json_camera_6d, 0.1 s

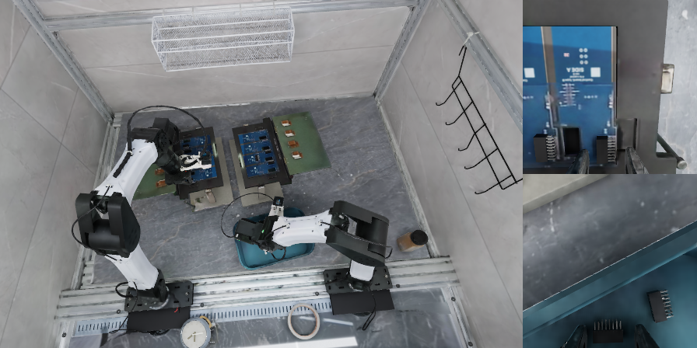R 47 185 982, 12 0 99, 98 17 -12, 32. L -239 14 947, 26 42 87, 22 85 -48, 27. Camera 973, -1 -47 -88
{"right": {"position": [0.047, 0.185, 0.982], "rotation": [0.165, -0.986, -0.021, 0.979, 0.166, -0.122], "gripper": 0.032}, "left": {"position": [-0.239, 0.014, 0.947], "rotation": [0.941, -0.315, -0.127, 0.221, 0.852, -0.475], "gripper": 0.027}}

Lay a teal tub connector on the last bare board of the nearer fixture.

{"right": {"position": [0.046, 0.186, 0.982], "rotation": [0.158, -0.987, -0.016, 0.980, 0.159, -0.117], "gripper": 0.033}, "left": {"position": [-0.240, 0.005, 0.930], "rotation": [0.939, -0.309, -0.148, 0.221, 0.877, -0.427], "gripper": 0.027}}
